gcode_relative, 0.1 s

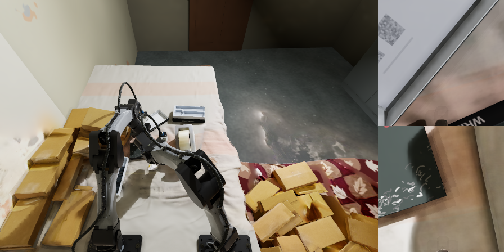R 356 50 52, 45 -10 -89, -13 -99 4, 0. L 498 153 26, 11 -29 -95, -7 -96 28, 0. Camera -94 -64 849, 63 -1 -78, 0 -100 1

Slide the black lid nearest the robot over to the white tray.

G4 P0
